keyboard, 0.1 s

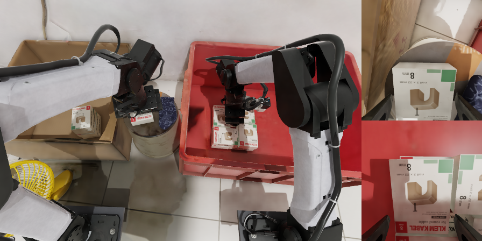R 208 668 342, 25 97 0, -8 2 -100, 84. L -121 521 284, -5 97 23, 97 0 23, 83. Camera 730, 0 90 43, 100 0 0

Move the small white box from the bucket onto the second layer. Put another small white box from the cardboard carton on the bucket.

R> a1 r10 w4 i1 L> d1 r8 w1 i1
